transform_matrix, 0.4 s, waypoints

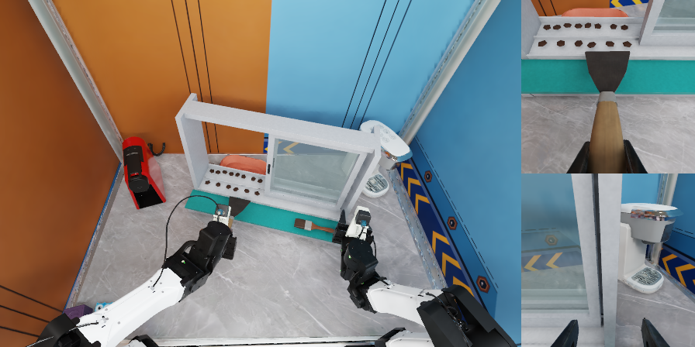R 355 -261 174, 96 -26 -8, -26 -96 1, 52. L 321 123 146, 76 -21 -61, -26 -96 0, 27. Camera -54 52 901, 62 -4 -78, -3 -100 3
right matrix: 0.076 -0.262 0.962 0.355 -0.013 -0.965 -0.262 -0.261 0.997 0.008 -0.076 0.174; gripper: 0.052
left matrix: 0.587 -0.265 0.765 0.321 -0.161 -0.964 -0.210 0.123 0.793 0.000 -0.609 0.146; gripper: 0.027

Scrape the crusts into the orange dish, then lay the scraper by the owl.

right matrix: 0.076 -0.264 0.961 0.396 -0.028 -0.964 -0.263 -0.274 0.997 -0.007 -0.081 0.167
left matrix: 0.664 -0.273 0.697 0.358 -0.197 -0.962 -0.189 0.093 0.722 -0.011 -0.692 0.157; gripper: 0.000
